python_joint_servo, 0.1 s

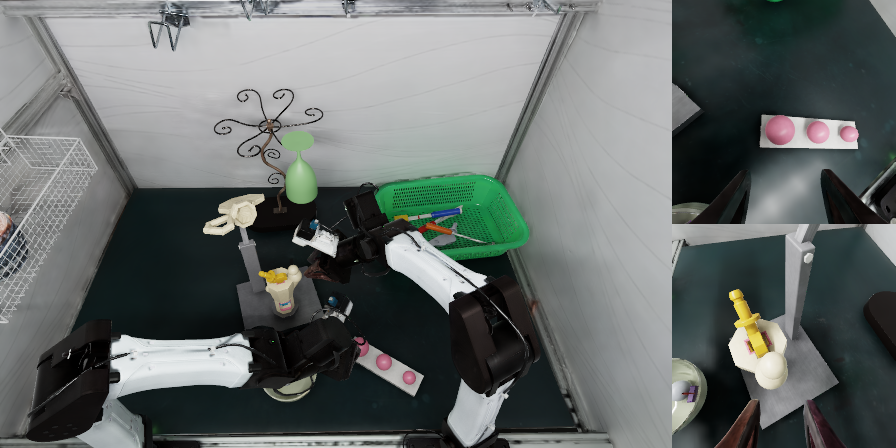R joints 27 100 77 -31 -39 -41, 338 -15 176, 12 77 -63, 99 -16 -1, 35. L joints -71 94 60 -16 -16 -41, 182 -82 113, 45 -49 -74, -49 -84 25, 58. Camera -140 -65 878, 65 0 -76, -1 -100 0
right.servo_j([0.470, 1.740, 1.347, -0.548, -0.689, -0.713])
right.gripper.move(0.035)
left.servo_j([-1.248, 1.647, 1.051, -0.285, -0.282, -0.709])
left.gripper.move(0.058)

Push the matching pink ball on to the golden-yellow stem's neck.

right.servo_j([0.469, 1.740, 1.377, -0.593, -0.723, -0.724])
right.gripper.move(0.034)
left.servo_j([-1.320, 1.789, 1.200, -0.419, -0.428, -0.810])
left.gripper.move(0.059)
